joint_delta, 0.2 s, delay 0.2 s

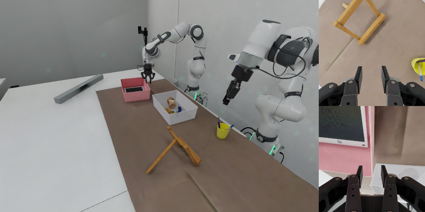R joints -11 -7 -14 -136 47 117 47, 484 -459 131, 24 62 -75, -97 20 -15, 35. L joints 13 -36 -13 -127 -14 110 55, 442 383 354, 31 -7 -95, -71 -68 -19, 34. Camera 1005 826 727, -38 -76 -53, -90 44 0

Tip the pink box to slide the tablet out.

R496505495517478483512499 L500500500500500500500501
